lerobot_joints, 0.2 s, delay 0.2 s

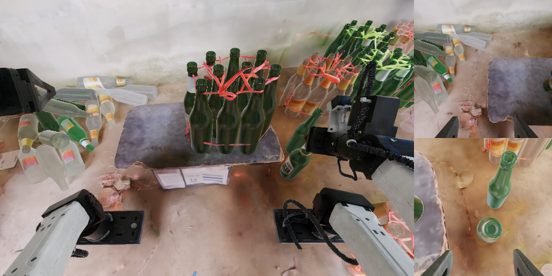R joints -13 38 20 -32 -3 -3, 215 -322 90, 64 -10 -76, -16 -99 -1, 63. L joints 32 42 68 -69 21 18, 191 326 309, 76 5 -64, 7 -100 1, 56. Camera -82 -10 543, 56 2 -83, -1 -100 -3
{"right_j1.pos": -13.2, "right_j2.pos": 37.5, "right_j3.pos": 20.2, "right_j4.pos": -32.2, "right_j5.pos": -2.8, "right_j6.pos": -2.7, "right_grip.pos": 67, "left_j1.pos": 31.9, "left_j2.pos": 42.4, "left_j3.pos": 68.2, "left_j4.pos": -69.5, "left_j5.pos": 21.3, "left_j6.pos": 18.4, "left_grip.pos": 60}

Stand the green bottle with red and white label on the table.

{"right_j1.pos": -13.3, "right_j2.pos": 34.1, "right_j3.pos": 15.2, "right_j4.pos": -26.4, "right_j5.pos": -0.8, "right_j6.pos": -0.7, "right_grip.pos": 66, "left_j1.pos": 36.6, "left_j2.pos": 39.6, "left_j3.pos": 66.4, "left_j4.pos": -68.0, "left_j5.pos": 27.6, "left_j6.pos": 21.6, "left_grip.pos": 60}
